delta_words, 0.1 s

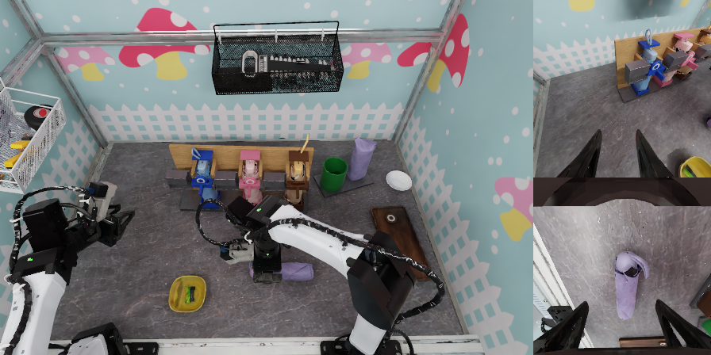R 1 782 315, 2 100 -1, -2 1 100, 91. L -364 672 410, 37 48 80, 91 0 -41, 43. Camera 882, 0 79 61, 100 0 0

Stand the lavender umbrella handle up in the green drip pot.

R down 39 away 7 cw 1 tipleft 1 open 1 L close 1
